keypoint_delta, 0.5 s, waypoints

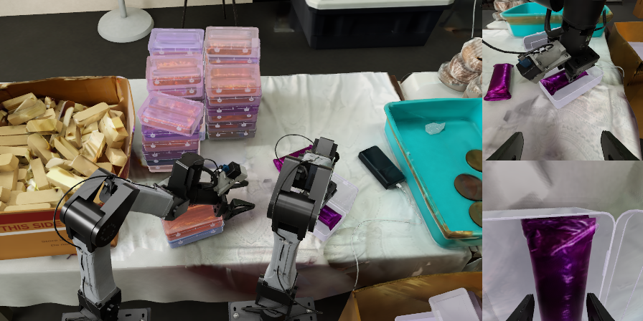R 219 1102 748, 17 97 18, 66 -25 71, 49. L 22 1008 715, 92 34 20, 21 1 -98, 71. Camera 1138, 0 77 64, 100 -1 0

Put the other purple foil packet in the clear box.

R493376516477500490517509453 L500500500499500504501500495
